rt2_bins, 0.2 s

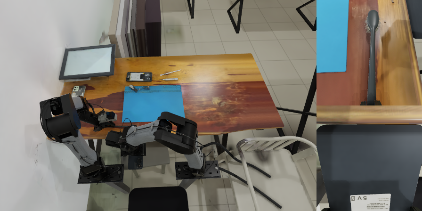R 107 73 -3, 12 -1 -99, 0 -100 1, 73. L 244 195 26, -2 -69 -72, -100 4 -1, 9. Camera -168 -43 890, 52 -1 -85, -4 -100 -1

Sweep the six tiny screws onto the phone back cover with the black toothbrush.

0 128 128 128 128 128 128 70 128 128 128 128 128 128 189
